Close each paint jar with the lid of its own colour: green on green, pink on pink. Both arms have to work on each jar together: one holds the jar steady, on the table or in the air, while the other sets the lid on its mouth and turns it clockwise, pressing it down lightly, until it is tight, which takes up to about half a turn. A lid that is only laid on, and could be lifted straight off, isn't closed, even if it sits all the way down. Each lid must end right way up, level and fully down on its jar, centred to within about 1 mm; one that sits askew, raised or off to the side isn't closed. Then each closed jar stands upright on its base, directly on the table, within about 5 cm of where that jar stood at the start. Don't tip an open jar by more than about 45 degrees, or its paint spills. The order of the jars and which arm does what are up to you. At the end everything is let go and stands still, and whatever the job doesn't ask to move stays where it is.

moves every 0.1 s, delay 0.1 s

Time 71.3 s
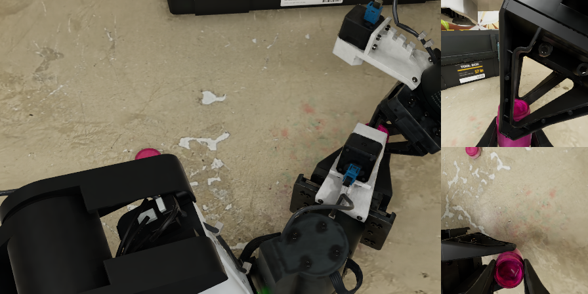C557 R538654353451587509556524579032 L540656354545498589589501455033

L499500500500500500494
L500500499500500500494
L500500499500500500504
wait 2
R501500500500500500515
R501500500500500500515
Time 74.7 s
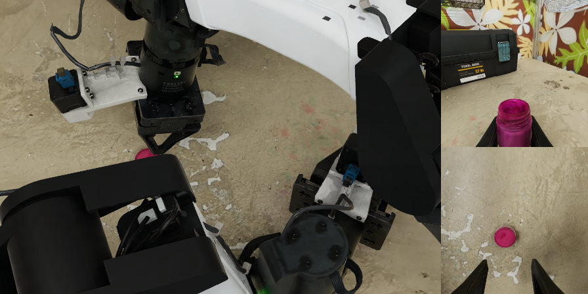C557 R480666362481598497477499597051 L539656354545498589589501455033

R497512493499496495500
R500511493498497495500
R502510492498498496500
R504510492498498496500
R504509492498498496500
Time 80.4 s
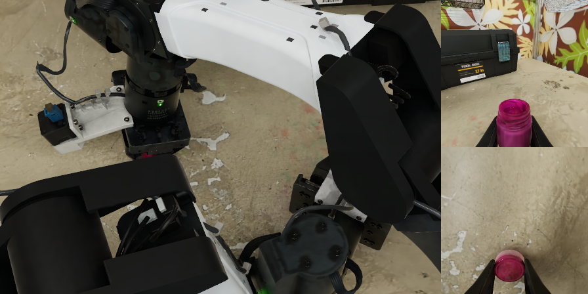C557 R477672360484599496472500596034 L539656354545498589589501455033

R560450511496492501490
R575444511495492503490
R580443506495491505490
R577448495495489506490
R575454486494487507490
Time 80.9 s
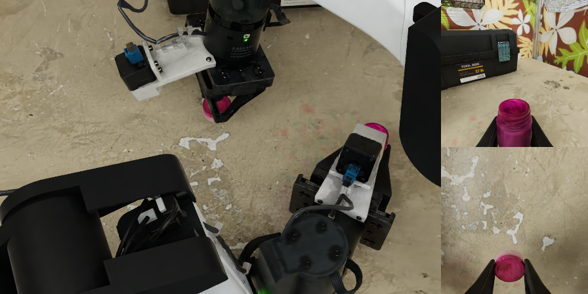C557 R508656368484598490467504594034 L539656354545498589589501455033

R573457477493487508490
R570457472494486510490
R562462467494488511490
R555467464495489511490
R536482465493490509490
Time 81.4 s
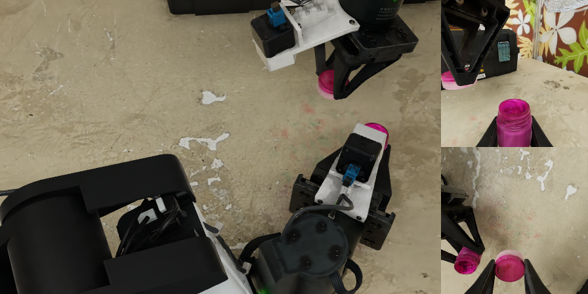C557 R534645363477596483460507592034 L539656354545498589589501455033

R522494468491491506490
R508502475491492504490
R503504480492494503490
R500502485493496502490
R500502486494497502490
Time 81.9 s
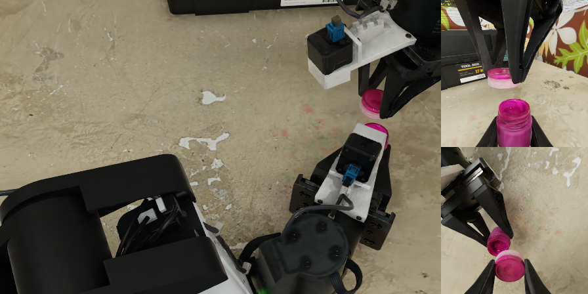C557 R539646358476594476453511588034 L539656354545498589589501455033

R500501488494498502490
R501501489494499502490
R500499490495499502490
R500499490495499502490
R500499490495499501490
R500499491495500501490
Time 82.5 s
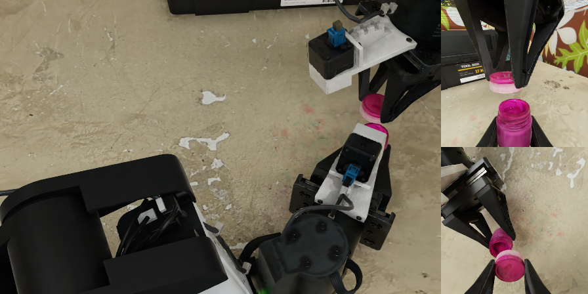C557 R539646357476594475452511587034 L539656354545498589589501455033

R501499491495500501490
R501499493496500501490
R501500495
R500500498
hold
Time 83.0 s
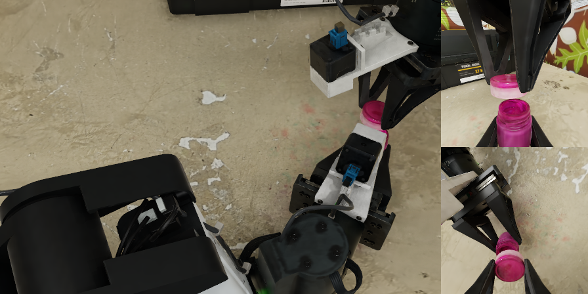C557 R539646354475592470452515586034 L539656354545498589589501455033

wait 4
R501501500
R502503498
R502507497
R501508498
R499509502504500501490
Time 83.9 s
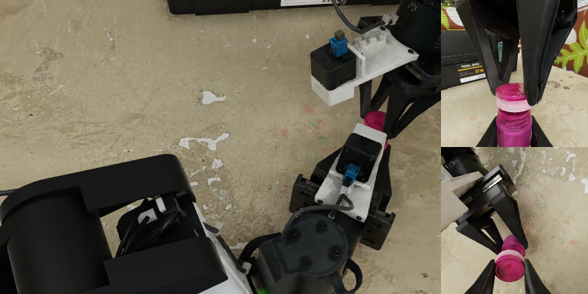C557 R540649352476591467452519586034 L539656354545498589589502455033

R498510503505500501490
R498510501504500501490 L500498501
R498508502505500501490 L500498502
R499506502505500500490 L500495502
R499506502504500500490 L500493502501500497500
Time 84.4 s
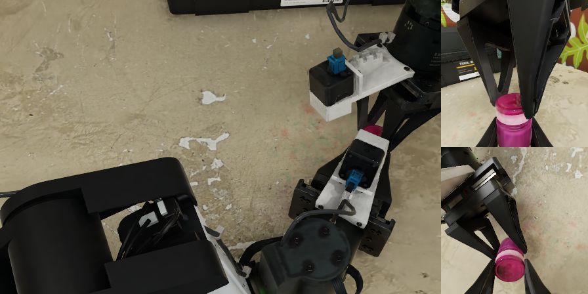C557 R539653352475591468452517586034 L539658353545501589589504455033

R499504502503500500490 L500491502501500496500
R499503502 L501491502501500496500
R500502501501513496490 L500490502501500496500
R500502501500527493490 L501490502502500496500
R500502501497546488490 L501490502502500496500
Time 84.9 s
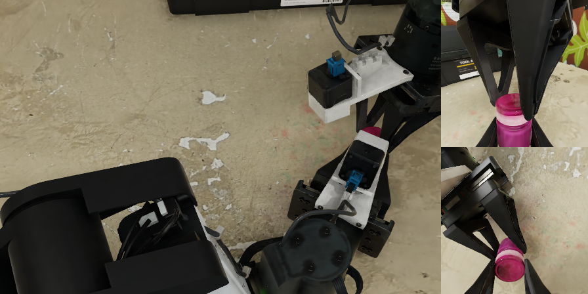C557 R539654352474592470459517590034 L539659353545501589589504455033

R500502502494561485490 L501491502501500496500
R500502502492571483490 L500492502501500497500
R500502503492576482490 L500494502
R500503502491579480490 L500495502
R500504502490580480490 L500496502
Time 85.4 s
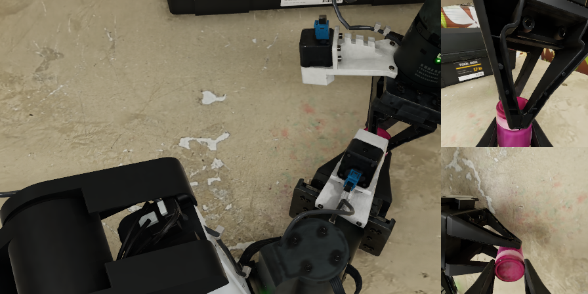C557 R539653352473595485538525589034 L540657353546499589589502454033

R500505502490581480490 L500497502
R501505501490582481490 L500498501
R501505499490583480490 L501498500
R502505498490583480490 L501498499
R502505498490584480490 L502498499
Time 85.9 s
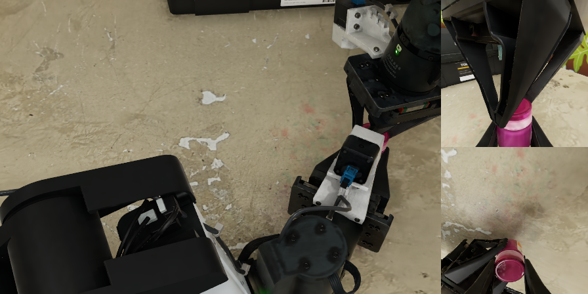C557 R538653353486599495597515520034 L539657354545498589589500455033

R501505498490587480490 L502499498
R501505499490591480490 L501499498
R500505500490595480490
R500505501491599478490
R501505501491603477490
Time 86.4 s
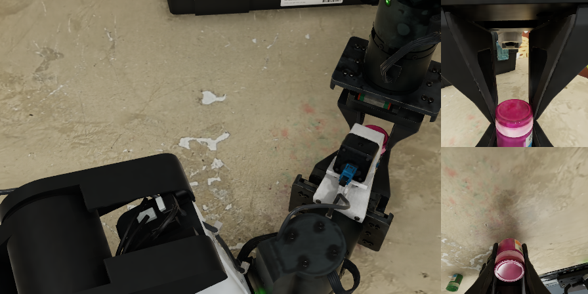C557 R538653352500599489583494444034 L539657354546498589589500454033

R501505501492598477490 L501499498
R501505502493591477490
R502504502495572481490
R503505502497555485490 L500501498501500503500
R504503502498539488490 L501501497501500504504
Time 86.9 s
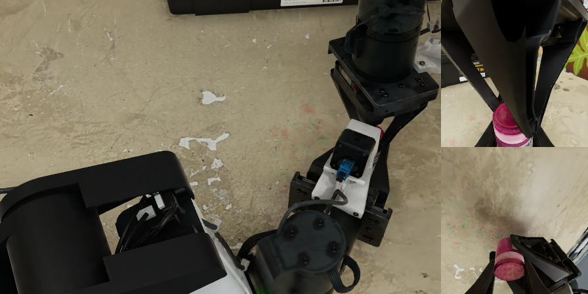C557 R537652353504598479522479405033 L539656355544498590590498456034

R504500502500525491490 L501502497501500504500
R505498503500517492490 L502502497501501503500
R506496503500513493490 L502503496
R506496504500510494490 L502504496
R506497504501508494490 L502506496499502502500
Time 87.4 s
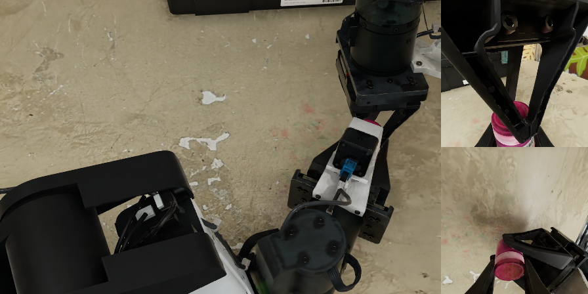C557 R537650353504597477506477403033 L539654355543496590590500457034

R506499504501508495490 L502508497498502502500
R505500505501507495490 L501510497498502502500
R505501505502507495490 L501510498498502502500
R505501506502507495490 L501510498498501502500
R505501505502507495490 L501510498498501502500
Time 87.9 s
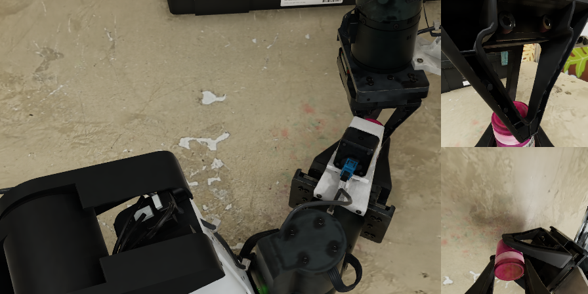C557 R537650352504597476506476403033 L539654355543496590590500457034

R505501506502507495490 L501510498498501502500
R504501506502506496490 L500509499498501503500
R504501506503505496490 L500509499499501503500
R503500506503504497490 L499509499499500504500
R503500507503503498490 L499508500499500504500
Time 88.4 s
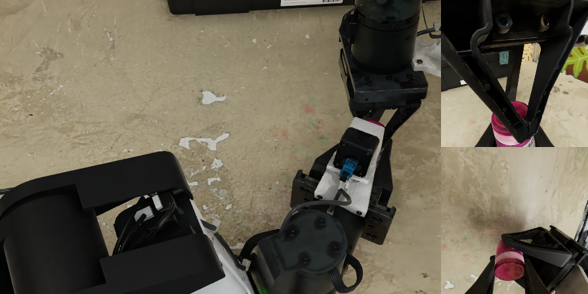C557 R538650352506597475501474403033 L539654355544496590590498456034

R502500507503502498490 L498508500500500504500
R502500507503501499490 L498508500500499504500
R502500507504501499490 L498507500500499504500
R502500506504501499490 L498507500500499504500
R502500506504501499490 L498507500500499503500
R502500506504501499490 L498507500500499503500
R502500506503500499490 L498507500500499503500
R502500505503500499490 L499507500500500503500
R503500505503500499490 L499507499500500503500
R503500505503500499490 L499506499
R503499504 L499506500
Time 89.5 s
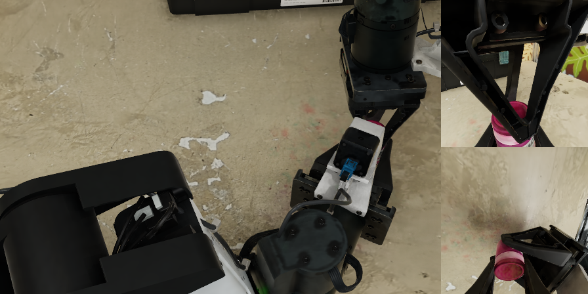C557 R538650352506597474500474403033 L539654355544496590590499456034

R503499504 L499507500
R503499504 L499506499
R503499504 L499507499
R503499504 L499506499
R503499504 L499506499
R503499504 L499506499
R503499504 L499507499499500502526
R503499504 L499506499499500502526
L499502500498500498516
R494497488495495503490 L497494508498498491500
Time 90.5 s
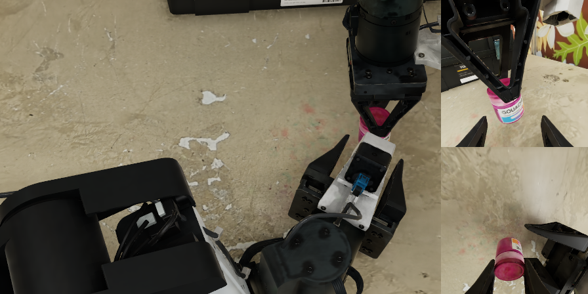C557 R541651358510598483492483402033 L540658351547501588588510453059

R492497485494494505490 L496492510498498490500
R492497486493494505490 L497492510498498490500
R492498492495493505490 L495492502499498490500
R492499500497492504490 L495493493499499492500
R490503519501485504490 L493495483500500495500
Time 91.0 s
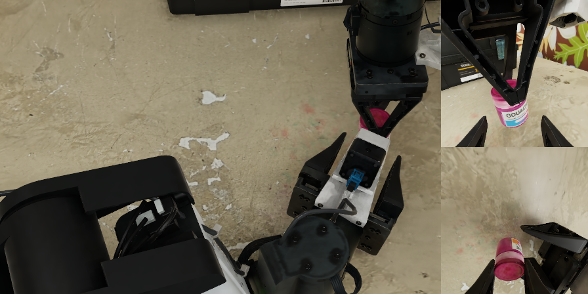C557 R539650356507598480496481402033 L539657353545499589589504455059

R488508534503477505490 L488499478
R487516551504465506490 L490496477
R487521562506456506490 L492490480500500496500
R491524568509450504490 L494485487501499495500
R494526569510448503490 L495483491501499495500
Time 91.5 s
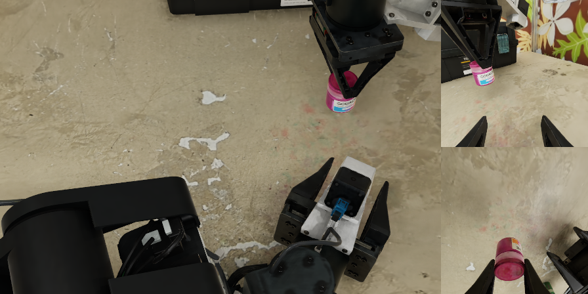C557 R531654375504599490535489407033 L535661347546501589589506455059

R499529560510460501490 L497483493501499495500
R501531553510472499490 L498485494501499495500
R503531533507484498490 L499486495501500496500
R502529524506491499490 L500486496501500496500
R502524516505495499490 L500487496501500497500
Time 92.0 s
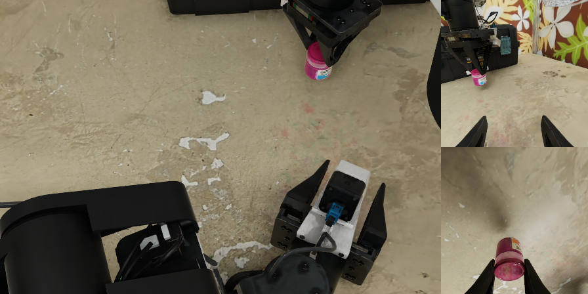C557 R529665391504600499564497423033 L534659346545499589589504455059

R503522512504497499490 L500487496500500497500
R504518511503498499490 L500489496
R503515510503499500490 L500493497
R503511510503499500490
R504511508 L500503500
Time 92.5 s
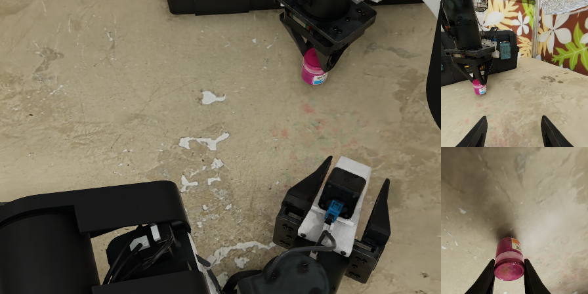C557 R529668392504600500565498424033 L535656345545498589589502455059

R504509508 L500503500
R504509507 L500502500
R504508507 L500502500
R505508506 L500502500
R504507505 L500502500
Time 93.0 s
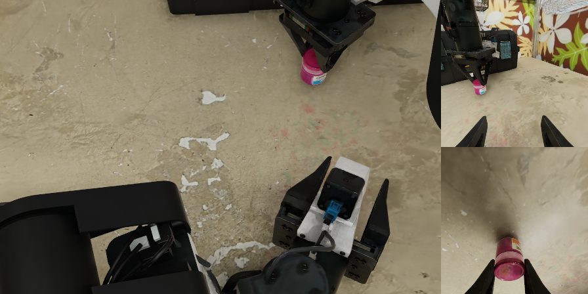C557 R529669393503600502565499424033 L534656345544498590590501456059

R503506504 L500502500
R501503503
R500503501
hold
hold
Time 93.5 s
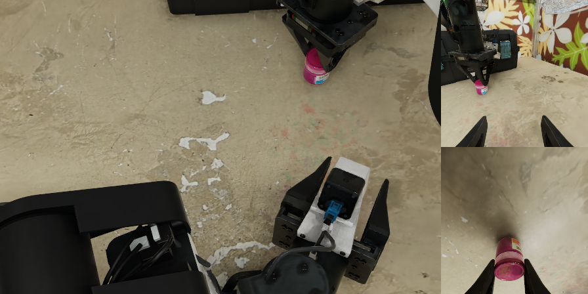C557 R530670394504600502566499425033 L534656345544498590590502456059

hold
hold
R500501500500500499519
R500501500500500499519
R500501500500500500515
hold
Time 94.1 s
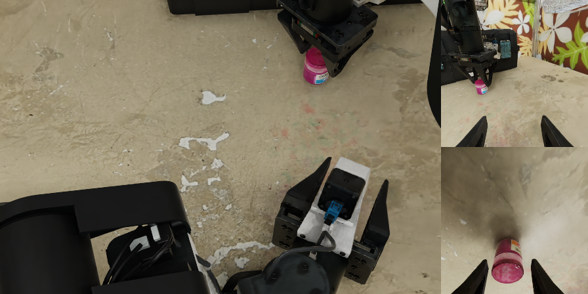C557 R530671394505600502566499425050 L534656345544498590590502456059

R499497500
R499497499
R499491499
R499485500
R499470497
R500458494
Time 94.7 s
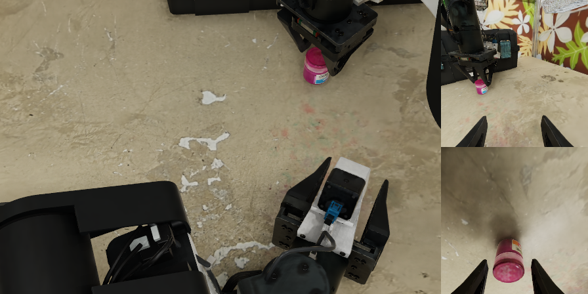C557 R530666395504600504566501425050 L534656345544498590590502456059

R505454483
R509453474
R510457471
R508456473
R506464479
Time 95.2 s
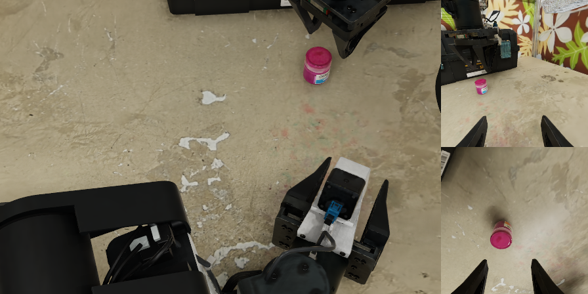C557 R532656390505600502566499425050 L534656345544498590590502456059

R505473482
R504480486
R503483488
R502483491
R501483492
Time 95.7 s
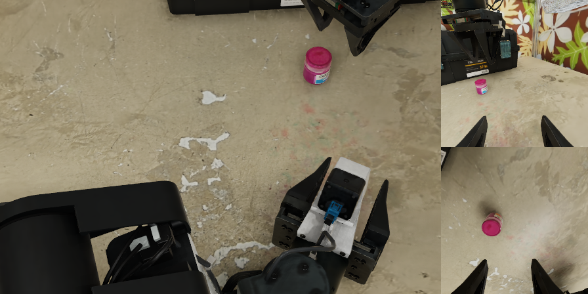C557 R533652386505600501566497425050 L534656345544498590590502456059

R501484494
R501484494
R501484494
R501484494
R501486495
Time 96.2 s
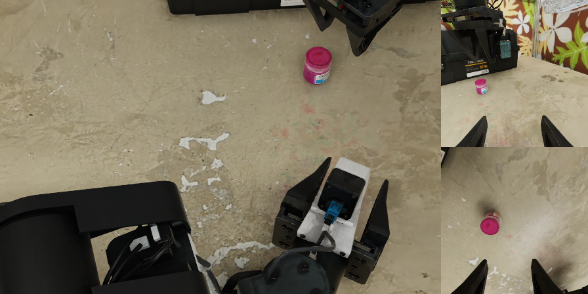C557 R534649385505600502566499425050 L534656345544498590590502456059

R500492497
R499499498
R499503499
R499503500
R499503500
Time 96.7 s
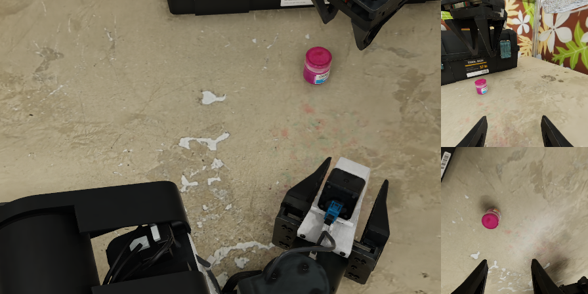C557 R534647385504600503566499425050 L534656345544498590590502456059

R499503501
R500502501
R500502501
R500502501
R500502501
R500502501
R500502501 L497496502
R500502501 L493492505
R500502501 L484482509
R499502500 L477469513501501499500
R499502500 L463456519
R500502501 L454451521501502498500
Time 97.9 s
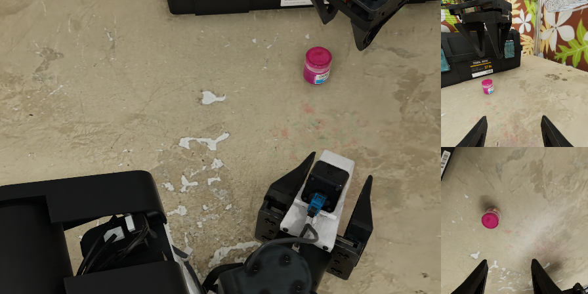C557 R534647384504600503566499425050 L527651347544499590590503456059

R500502501 L445456517500503500500
L441461513500505501500
L439475512499505501500
L438486515498506502500
L440497516498506502500
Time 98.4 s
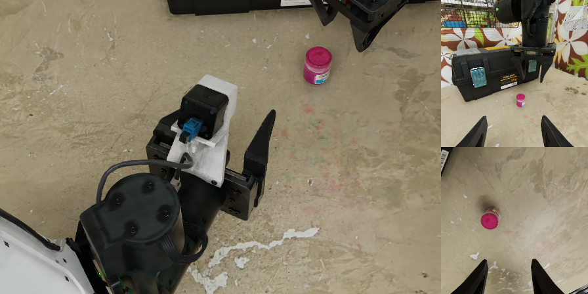C557 R534648384504600502566499425050 L498635354543499590590502457059

L442502516498507502500
L452504509498508501500
L461504503498509500500
L475502497499510499500
L482501496499509499500
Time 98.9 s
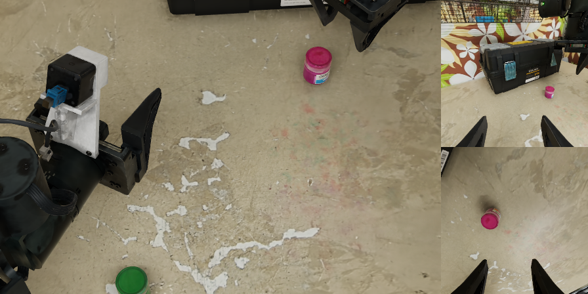C557 R534648385504600502566499425050 L474637360544503590590503456059

L490500495500508499500
L493498495500506499500
L496498496500504499500
L496497497500503498500
L497498499
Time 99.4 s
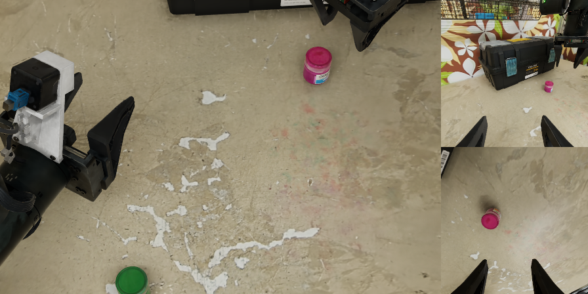C557 R534648385504600502566499425050 L470638358549504587587502451059

L498498500
L499497500
L499497500
L498497500
L498497501
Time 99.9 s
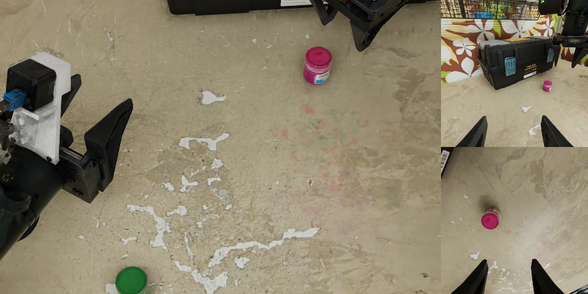C557 R534648385504600502566499425050 L470638358550504587587501450059

L499497500
L500497500
L500498500
hold
hold
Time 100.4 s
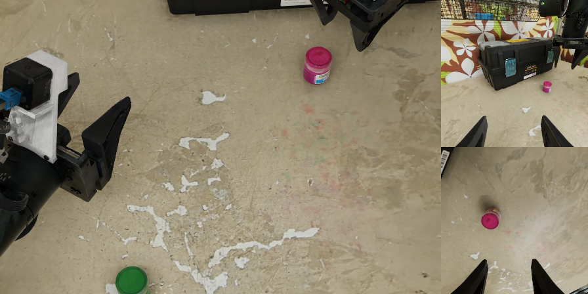C557 R534648385504600502566499425050 L470637358550503586587500450059

hold
hold
hold
hold
hold
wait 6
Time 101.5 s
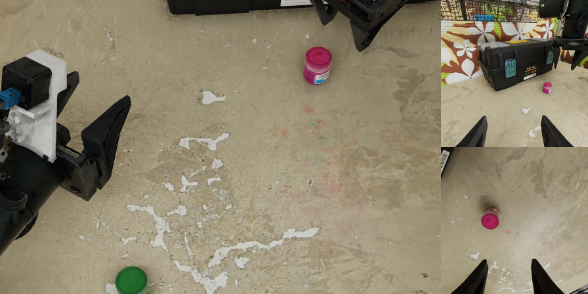C557 R534648385504600502566499425050 L470637358550503586587500450059

done
